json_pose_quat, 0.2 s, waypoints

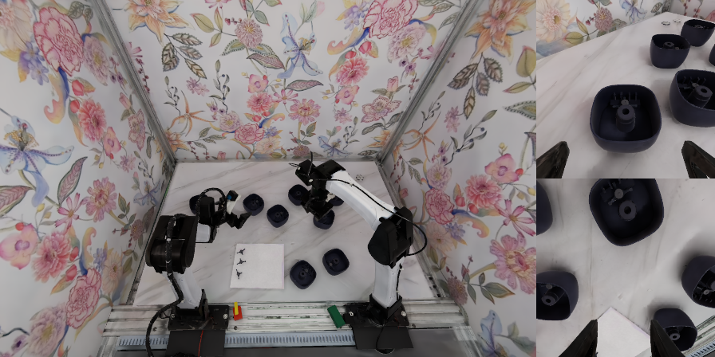R 313 -106 160, 0 -2 -100, -77 -64 1, 46. L 399 178 82, 63 -68 -36, -73 -68 2, 96. Camera -126 75 910, 64 -1 -77, -2 -100 0
{"right": {"position": [0.313, -0.106, 0.160], "rotation": [0.011, 0.906, -0.423, 0.006], "gripper": 0.046}, "left": {"position": [0.399, 0.178, 0.082], "rotation": [0.230, 0.760, -0.324, 0.515], "gripper": 0.096}}

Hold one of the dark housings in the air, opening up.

{"left": {"position": [0.400, 0.178, 0.082]}}
